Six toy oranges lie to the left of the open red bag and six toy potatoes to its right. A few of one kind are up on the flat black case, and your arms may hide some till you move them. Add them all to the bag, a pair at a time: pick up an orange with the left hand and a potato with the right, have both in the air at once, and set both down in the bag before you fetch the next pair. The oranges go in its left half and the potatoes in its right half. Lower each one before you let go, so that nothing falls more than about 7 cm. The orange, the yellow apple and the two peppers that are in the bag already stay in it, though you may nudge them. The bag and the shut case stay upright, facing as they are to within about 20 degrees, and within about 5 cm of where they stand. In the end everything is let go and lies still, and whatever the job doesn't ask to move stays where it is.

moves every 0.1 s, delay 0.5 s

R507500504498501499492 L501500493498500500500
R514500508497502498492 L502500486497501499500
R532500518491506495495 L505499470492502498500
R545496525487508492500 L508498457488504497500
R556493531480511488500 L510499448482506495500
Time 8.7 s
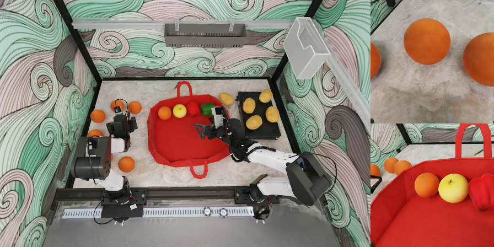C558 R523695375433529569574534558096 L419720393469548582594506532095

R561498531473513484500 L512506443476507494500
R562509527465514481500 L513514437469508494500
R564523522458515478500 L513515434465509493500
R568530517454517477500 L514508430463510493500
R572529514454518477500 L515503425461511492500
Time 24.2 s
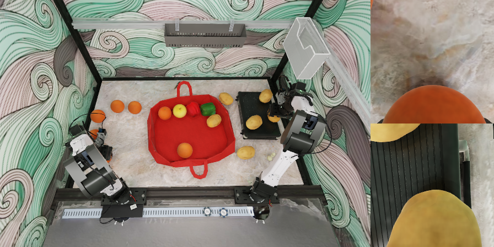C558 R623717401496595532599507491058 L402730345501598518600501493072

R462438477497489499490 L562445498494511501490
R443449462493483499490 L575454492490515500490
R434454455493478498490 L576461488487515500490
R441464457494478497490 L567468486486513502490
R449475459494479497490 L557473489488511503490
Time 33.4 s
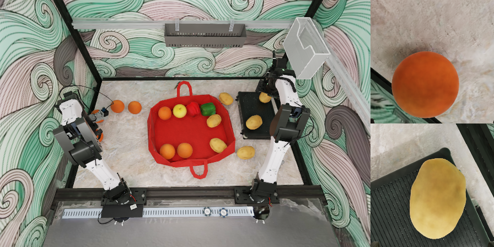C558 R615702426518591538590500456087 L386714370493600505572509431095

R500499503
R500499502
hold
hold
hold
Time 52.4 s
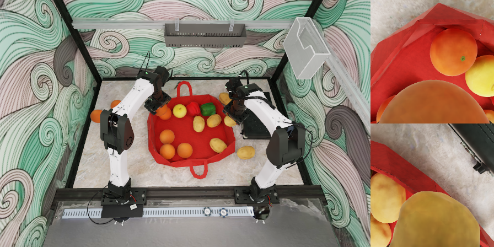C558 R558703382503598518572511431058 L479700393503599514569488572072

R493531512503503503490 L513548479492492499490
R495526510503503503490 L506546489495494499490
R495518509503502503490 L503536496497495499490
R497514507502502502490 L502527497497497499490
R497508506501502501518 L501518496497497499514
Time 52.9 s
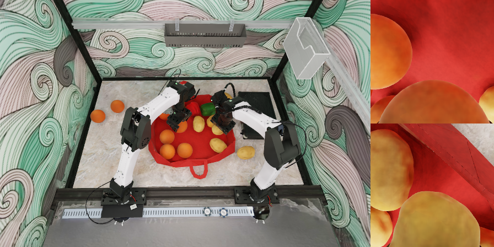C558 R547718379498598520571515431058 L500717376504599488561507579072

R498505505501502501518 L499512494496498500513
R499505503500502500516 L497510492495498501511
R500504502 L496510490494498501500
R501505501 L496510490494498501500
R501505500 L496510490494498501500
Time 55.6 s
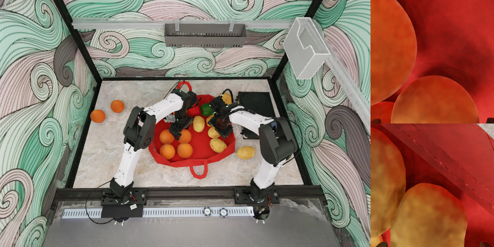C558 R547724381498598520569516429074 L500721376505598483556511582084

R538477463491520503508 L425480532532523503507
R539483460491522504500 L428483544538526504500
R540494456490523505500 L429485554537528506500
R540503455489523505500 L429486561535529509500
R537509456490522505500 L429488564525530511500
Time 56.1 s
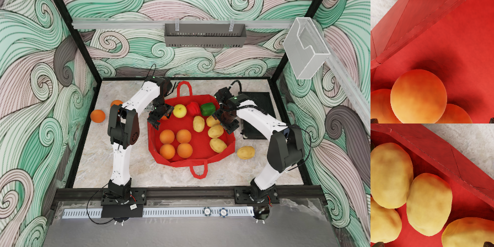C558 R553707377499598520560517422087 L469711383504599486556510583095

R535512460491520505500 L429490562517530513500
R529512465494516505500 L431492564509529514500
R525512470495513505500 L433498565504528514500
R518510476497508505500 L443500557502524512500
R514508482499505504500 L452501547502521510500
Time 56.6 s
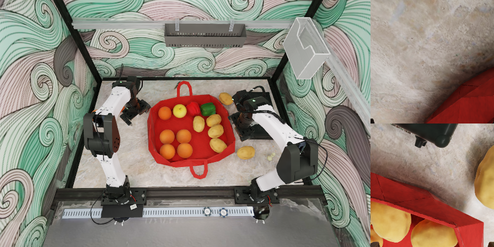C558 R570707364501599510534510407087 L438711393501599513573491567095

R508504488501501503500 L468497534503515508500
R504501492502499503500 L479494526504511506500
R500498496502498503500 L489491518504508505500
R499497498502499503500 L494489514505506504500
R498496498502499503500 L495489511505504504500
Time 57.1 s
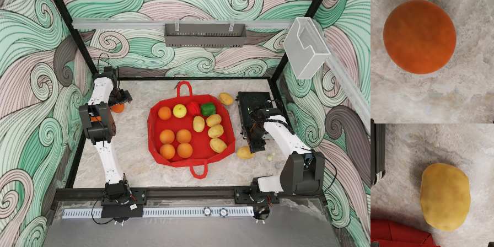C558 R581713352500600502515502401087 L412715414495599516588497547095

R498496498501499503500 L495489511505503503500
R498496497501499503500 L495489512506502503500
R498496497501499503500 L495489513506502503500
R498496497 L495491512505501503500
R499498497 L495493510505501503500
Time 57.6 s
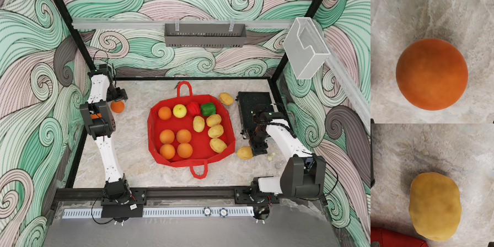C558 R583715351499600503515503401087 L409716417494599514592500540095

R499500497 L497497507503501502500
R500500497 L498500503
R500500498
hold
hold
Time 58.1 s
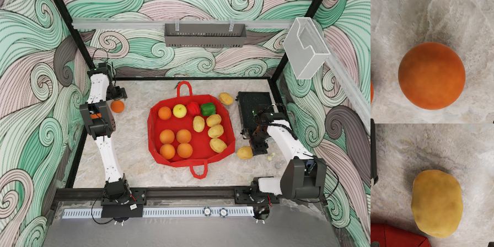C558 R582714351497600505516506401087 L408714419493598517592500538095

hold
hold
R501508500500499499500 L500509501
R500516500 L499517503500501500500
R500533500501498499500 L498534505499502501500
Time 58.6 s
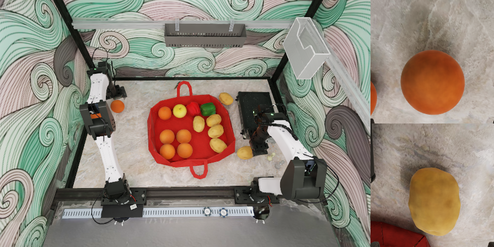C558 R582714350496600504516504401087 L407714420492598519593501538095

R500544504503498498500 L497549506498503501500
R500545508504498498500 L497551507498503501500
R500539514506499498500 L496546508
R500526517507499498500 L497530508
R500518516507499498500 L497518506
R500509515506499498460 L499509503502500501460
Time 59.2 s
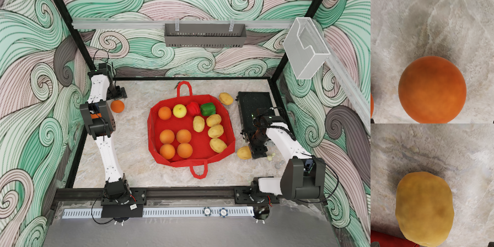C558 R582722347497600500517501401087 L407720421491598519593501537095

R501505511504499498460 L500506500500500500460
R501503508503499498460 L501505498499500500460
R501502506502499498460 L501505498499500500460
R501502506502499498460 L501505498499500500460
R501502505502499498460 L501505498499500500460
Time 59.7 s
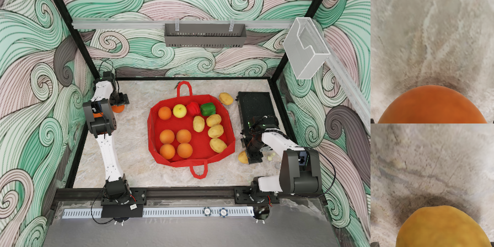C558 R582733348496600503517503401071 L405732424491598519594502535077

R501495505 L501496497
R501488504 L501487497
R500467504501499499490 L512470492
R499447505502498500490 L522453487498501500490
R491428506506494502490 L542440479498503501490
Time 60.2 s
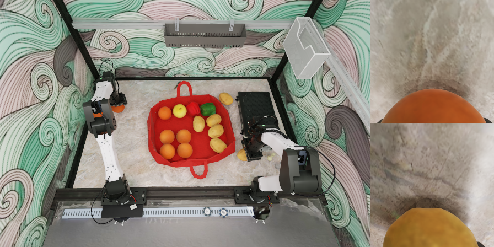C558 R582733349497600503517504402063 L405732424491598519594502535072

R483421502508490504490 L560427473499505502490
R467430500510485506490 L573422468500507503490
R455441501512483507490 L576428461498508503490
R449461503509484507490 L566447457495506503490
R450473508508487506490 L555463456493504504490
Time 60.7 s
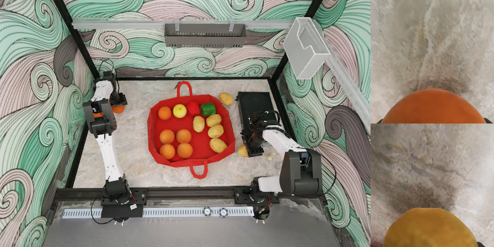C558 R581718355497599512520512403063 L411727420491599514594505533072

R463483509505492504490 L537473464494502503490
R473489510504496503490 L524475471496500503490
R486491509504500503490 L510476479
R493490507504502503490 L502476486501497501490
R496489506504502503490 L499476490502497501490
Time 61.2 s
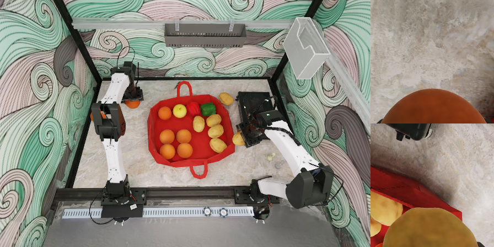C558 R566701357489597523541526412063 L438709412489598514598508519072

R497490506503502502490 L499476491503498500490
R497490505503502502490 L499476492503498500490
R497490505504502502490 L499476493504498500490
R498491504503502502490 L500479494503498500490
R499494502 L500486496
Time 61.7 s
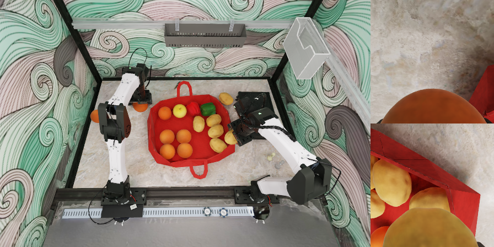C558 R560701358487596523545526415063 L445709408487599509598511516072

R499495502 L500495499
R500497500
L500503501
L501503502
L501504502
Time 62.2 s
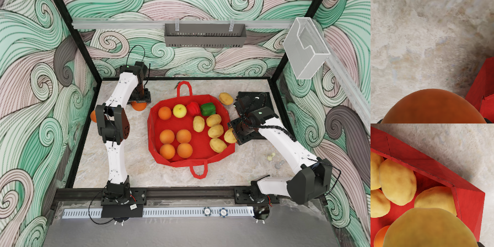C558 R559699360486596525543529414063 L444702406487598512598511519072

L500504502
L501504501
L500503501
L500504500
L500503500
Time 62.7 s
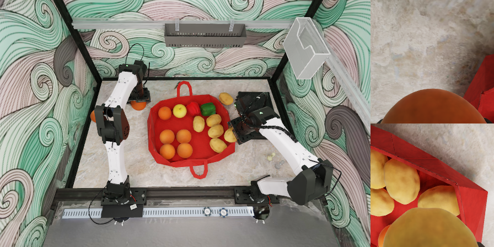C558 R559698360486595526542530415063 L444702405487598511598511519072

L500503500
L500503500
L500503500
L500503500
L500503500
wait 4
R493499502499499499490 L507496497
R486497505499498499490 L513492493500502500490
R468505512496494497490 L534489484499504501490
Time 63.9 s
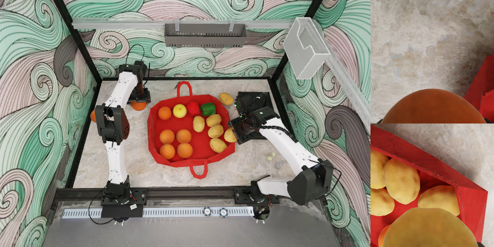C558 R559698360485595526543530415063 L444702405487599511598511519072

R455515517493491495490 L552485475498505502490
R447534520490487492490 L565496468497507502490
R446546521489485491490 L567509465496507502490
R451550521491487492490 L551533469495504503490
R454550520494487494490 L535550475496502503490
R462544517498491497490 L518556487
R467540515500494498490 L508555499502498500490
R475534512501497499490 L505544507505497499490
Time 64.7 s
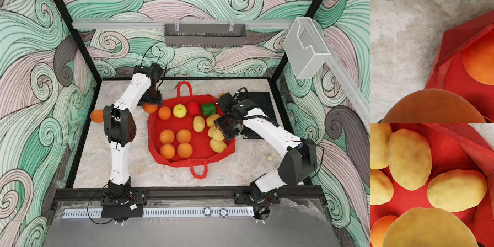C558 R541706365489598513557517419063 L466702398486599510599513507072

R480530511 L505538510505498499490
R489523508 L503528509504498499490
R494518505 L502521506503498499490
R498512502501500499514 L500512503503498499514
R501511499499500498512 L499507501502498500513
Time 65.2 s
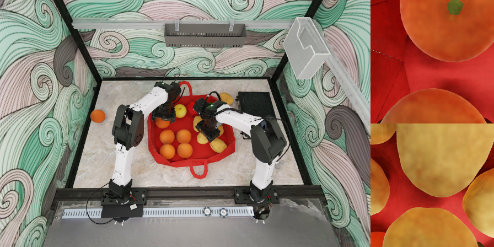C558 R527724370493600505566508426063 L474722389482598502598518501072

R503512496498500497511 L499504500501498500511
R504512495498500497500 L499502500
R504512495497500496500 L498502499
R505512494497500496500 L498502499
R504511495497500497500 L498502498
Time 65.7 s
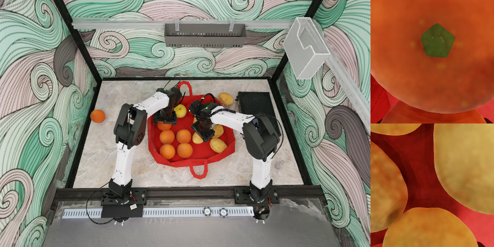C558 R523728373490599509566513426074 L475730391484599506599516503084

R503507495498500497500 L499502498
R502503497 L499501498
R501501498
hold
hold
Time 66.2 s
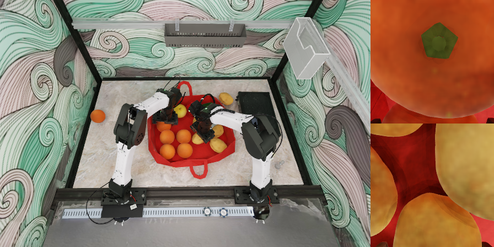C558 R523730373492599507566511426074 L475730391484598506599516504084

hold
R501491499 L501491500
R502481499 L502483500
R507460504 L504462501
R510440511 L506441502
R524431529507486501500 L496432503501503500500
R539431541511473499500 L483435498499506501500
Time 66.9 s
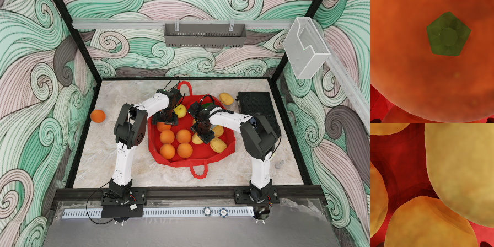C558 R524731372494600507567509426074 L475731391483598506599516504084

R548443546514460495514 L456451495496513503512
R548455546515451492514 L436460498495519503512
R541465543517444491508 L420472503496527503507
R536469543518441492500 L416483505496533503500
R532472545520440493500 L420494506496540502500
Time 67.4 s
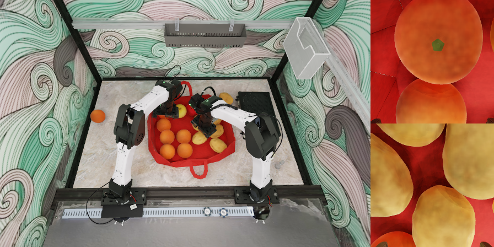C558 R528716379493599509571511431074 L476715394485598509599515504084

R529472550522440494500 L425499512497545501500
R526474553523439496500 L428502516499547500500
R524477555523439496500 L430502518500549499500
R523484557523438496500 L431502518500548499500
R523492557522438496500 L432502519501548499500
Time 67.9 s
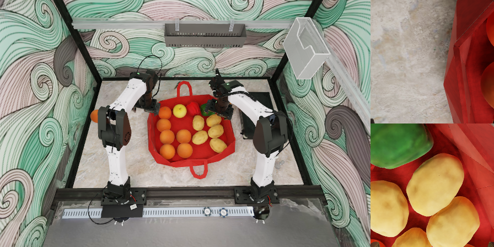C558 R546707395495598519598509482087 L445707394483598504596518481095

R525501558522438496500 L433505520500544498500
R526505560523438496500 L433508523500542498500
R523516554522445498500 L440508524501534497500
R518526546520452499500 L448506521501528497500
R506523529515466501500 L467501517502520497500
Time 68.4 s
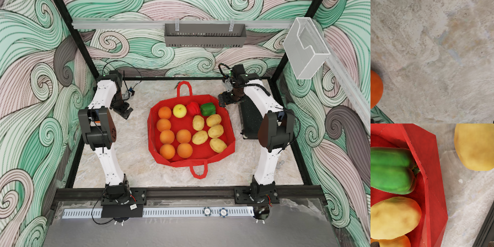C558 R561704414484594530589500547087 L410710396483598506578517439095

R499515521512477502500 L481499514502515496500
R492498515511485504500 L496499508501510495500
R491489513510491504500 L504500506501508495500
R492488510508494505500 L508501504501506495500
R494489509506495505500 L508501504501505495500
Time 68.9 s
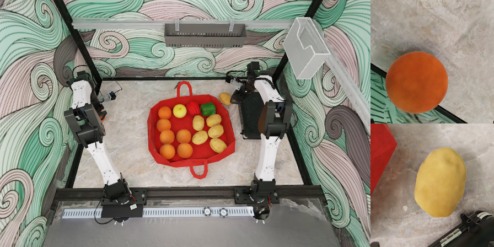C558 R575718431472591530550488585087 L382713401484598509555516418095

R493490507506496505500 L508501504501504495500
R494490507505496505500 L508501504501504495500
R495491506505497504500 L507501504501503496500
R497493504503498503500 L504500504501502497500
R499494503502499502500 L502500503
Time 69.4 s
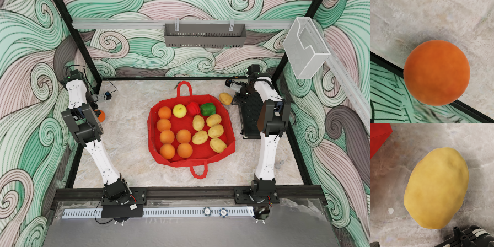C558 R574719433469590531542483589087 L379713402484598510550516415095

R500495502
R501496502
R501497501
hold
hold
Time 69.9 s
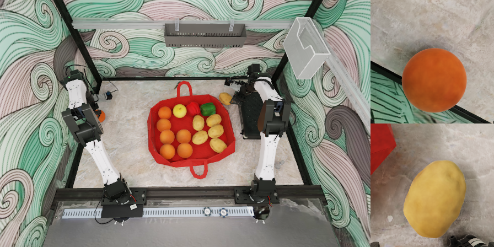C558 R572718434464587533539482590087 L381713403489599511548515413095

hold
R498507502499502500496 L499508501
R496515506499503502500 L499516502498500500500
R490530512498505504500 L499533503497500499500
R485545518496507506500 L498549503495500499500
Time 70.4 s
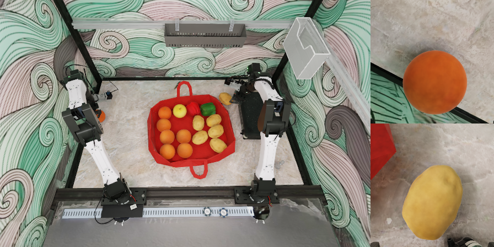C558 R572717435463587534539481590087 L381713403489599511548515413095

R482551518496506505500 L497551503496500500500
R479547516497504503500 L496546503
R480529513500503502500 L495531504
R486516512 L494520504
R494510508500503500460 L495511503502500502460
R498507506500502500460 L497508501501500502460
